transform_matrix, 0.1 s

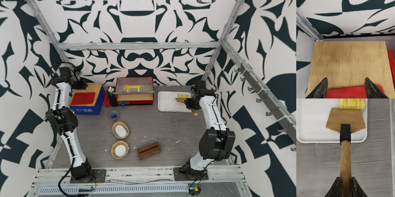R 367 -344 188, 37 -2 -93, -7 -100 -1, 19. L 578 442 193, 65 -2 -76, -5 -100 -2, 59. Camera -120 -47 884, 63 -1 -78, -2 -100 0
right matrix: 0.925 -0.074 0.372 0.367 -0.071 -0.997 -0.021 -0.344 0.372 -0.007 -0.928 0.188; gripper: 0.019
left matrix: 0.755 -0.049 0.654 0.578 -0.048 -0.999 -0.020 0.442 0.654 -0.016 -0.757 0.193; gripper: 0.059

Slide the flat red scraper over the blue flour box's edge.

right matrix: 0.931 -0.043 0.363 0.355 -0.058 -0.998 0.031 -0.335 0.361 -0.050 -0.931 0.188; gripper: 0.000
left matrix: 0.772 -0.041 0.634 0.580 -0.037 -0.999 -0.019 0.441 0.634 -0.009 -0.773 0.179; gripper: 0.060
